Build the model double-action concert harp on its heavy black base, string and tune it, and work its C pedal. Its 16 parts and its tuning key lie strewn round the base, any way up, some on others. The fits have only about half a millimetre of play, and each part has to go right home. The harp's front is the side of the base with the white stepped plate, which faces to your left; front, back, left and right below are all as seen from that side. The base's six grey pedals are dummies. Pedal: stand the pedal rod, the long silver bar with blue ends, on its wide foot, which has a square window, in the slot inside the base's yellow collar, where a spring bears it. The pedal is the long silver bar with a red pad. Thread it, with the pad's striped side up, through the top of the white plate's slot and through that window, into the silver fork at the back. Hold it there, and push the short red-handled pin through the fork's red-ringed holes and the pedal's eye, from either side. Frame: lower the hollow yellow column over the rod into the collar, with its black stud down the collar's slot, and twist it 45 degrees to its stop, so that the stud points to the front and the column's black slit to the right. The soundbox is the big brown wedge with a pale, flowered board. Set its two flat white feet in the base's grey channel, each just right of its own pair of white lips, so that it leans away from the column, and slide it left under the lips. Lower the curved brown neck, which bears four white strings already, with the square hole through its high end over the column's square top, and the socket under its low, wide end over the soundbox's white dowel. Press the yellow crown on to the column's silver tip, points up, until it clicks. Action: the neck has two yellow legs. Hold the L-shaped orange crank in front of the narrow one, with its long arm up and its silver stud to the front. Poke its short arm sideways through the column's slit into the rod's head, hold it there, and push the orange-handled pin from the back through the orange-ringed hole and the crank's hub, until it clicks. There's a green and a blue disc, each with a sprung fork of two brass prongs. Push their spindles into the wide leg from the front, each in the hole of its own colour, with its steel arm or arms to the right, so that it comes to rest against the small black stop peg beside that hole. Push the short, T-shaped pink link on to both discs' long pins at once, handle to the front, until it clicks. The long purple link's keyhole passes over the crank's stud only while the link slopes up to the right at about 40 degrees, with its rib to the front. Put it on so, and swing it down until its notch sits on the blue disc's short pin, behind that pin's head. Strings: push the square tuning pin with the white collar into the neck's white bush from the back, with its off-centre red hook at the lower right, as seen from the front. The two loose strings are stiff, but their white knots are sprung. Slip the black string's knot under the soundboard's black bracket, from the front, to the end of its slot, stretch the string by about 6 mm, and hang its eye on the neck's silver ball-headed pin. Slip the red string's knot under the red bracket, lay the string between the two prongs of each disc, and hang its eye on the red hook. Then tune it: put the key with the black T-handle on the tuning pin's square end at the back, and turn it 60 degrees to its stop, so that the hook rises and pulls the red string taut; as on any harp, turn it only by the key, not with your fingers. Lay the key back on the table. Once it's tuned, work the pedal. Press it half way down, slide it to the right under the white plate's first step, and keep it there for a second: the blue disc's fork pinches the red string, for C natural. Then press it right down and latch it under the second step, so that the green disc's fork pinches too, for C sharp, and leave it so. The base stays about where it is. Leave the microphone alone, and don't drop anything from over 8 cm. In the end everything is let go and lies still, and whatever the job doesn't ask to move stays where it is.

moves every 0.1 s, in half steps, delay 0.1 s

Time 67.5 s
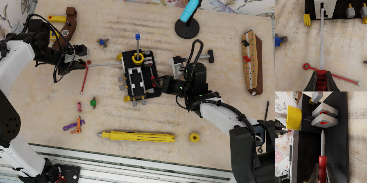C576 R517681306422550537557581510012 L448673319562578506512498401016

L500494500
L500498500
hold
hold
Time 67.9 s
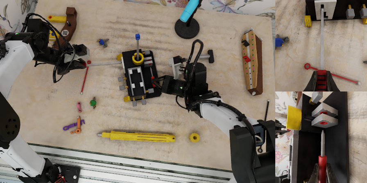C576 R517681306422550537557581510012 L449672319562578507512499401016

L502498500
L502498502
hold
L503498504
L503498504
L503498506
L505498505
L507498505
L509498507
L511500507
L515500508
L519500508
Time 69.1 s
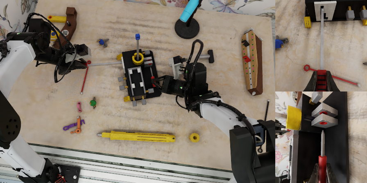C576 R517681306422550537557581510012 L450672319562578507512499401016

L513500506
L507500505
L501500504
hold
